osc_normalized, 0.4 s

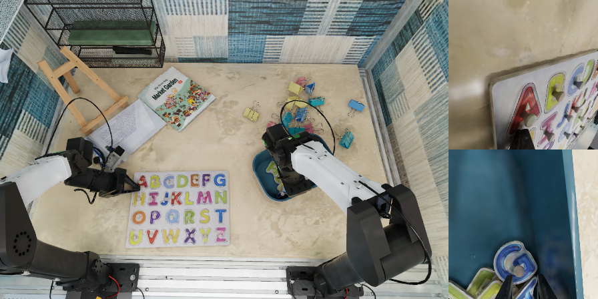R 257 -244 42, -4 -31 -95, -96 -26 13, 20. L 247 244 18, 2 -64 -76, 7 -76 64, 0. Camera 47 -41 791, 40 2 -92, 2 -100 -1

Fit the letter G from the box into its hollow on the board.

[-0.002, -0.004, -0.026, 0.000, 0.000, 0.000, 0.59, 0.000, 0.000, 0.000, 0.000, 0.000, 0.000, 1.00]
